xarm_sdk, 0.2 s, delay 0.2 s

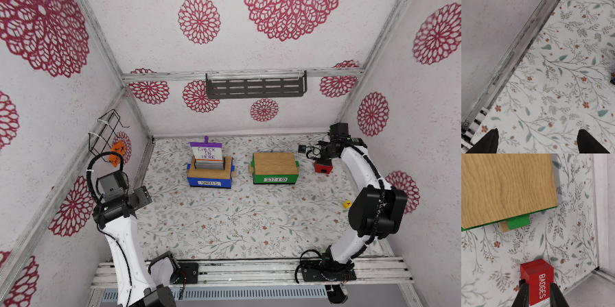R 435 -324 181, 50 15 -85, 86 -21 47, 19. L 212 425 234, 51 29 -81, 50 -86 0, 72. Camera -115 52 888, 64 1 -77, -2 -100 -3
right.set_servo_cartesian([435.5, -323.6, 180.5, 151.3, -13.6, 83.6])
right.set_gripper_position(178)
left.set_servo_cartesian([211.8, 424.6, 233.5, 180.0, -36.0, 30.2])
left.set_gripper_position(660)

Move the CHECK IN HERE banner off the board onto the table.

right.set_servo_cartesian([446.0, -262.5, 189.4, 153.5, -24.1, 85.3])
right.set_gripper_position(255)
left.set_servo_cartesian([207.9, 422.9, 228.6, 179.9, -35.0, 30.2])
left.set_gripper_position(659)
